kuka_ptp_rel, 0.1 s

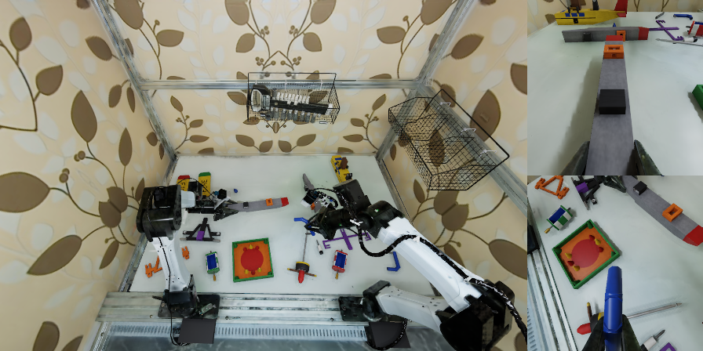R joints 28 65 56 -47 -29 -18, 211 -98 209, 19 67 -72, 85 -48 -22, 12. L joints 6 118 59 -17 70 76, 366 181 61, 17 -93 -33, -99 -17 -1, 34. Camera -124 31 871, 64 3 -77, 2 -100 -2

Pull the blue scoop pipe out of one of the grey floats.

R: PTP_REL {A1 2.64, A2 2.50, A3 0.53, A4 -0.05, A5 4.52, A6 1.41}
R: GRIP(0.0)
L: PTP_REL {A1 0.04, A2 0.90, A3 -0.21, A4 0.80, A5 -0.01, A6 -0.01}
L: GRIP(0.0)
